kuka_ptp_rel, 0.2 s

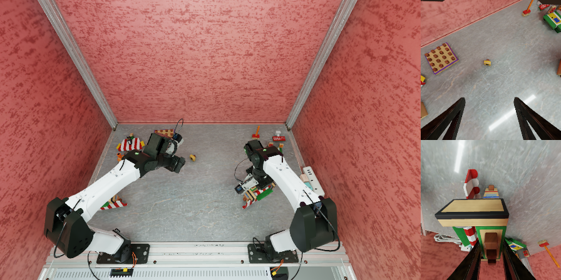R joints 16 84 70 -74 10 -105, 251 -260 133, 8 -15 -99, 86 51 -1, 31. L joints -31 83 70 -37 0 2, 341 105 193, 55 -32 -77, -52 -85 -2, 82. Camera -122 -36 893, 63 -1 -77, -1 -100 1

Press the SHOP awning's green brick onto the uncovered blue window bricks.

R: PTP_REL {A1 0.04, A2 0.27, A3 -1.15, A4 0.24, A5 -0.43, A6 0.23}
R: GRIP(17.5)
L: GRIP(81.6)
